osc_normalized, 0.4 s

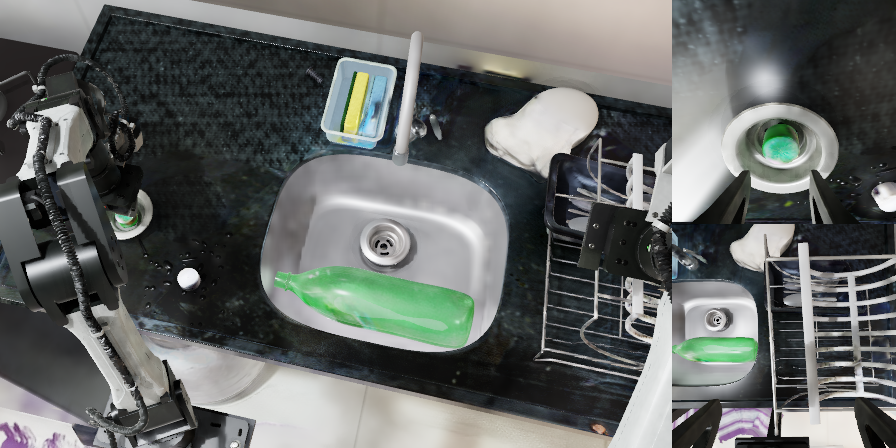R 269 -274 316, 46 0 -89, -1 -100 0, 94. L 296 407 51, -1 -1 -100, 0 -100 1, 42. Camera -94 -20 1029, 40 9 -91, 22 -98 0

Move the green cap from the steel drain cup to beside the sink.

[0.000, 0.000, 0.000, 0.000, 0.000, 0.000, -1.00, 0.009, 0.003, -0.078, 0.000, 0.000, 0.000, 0.10]
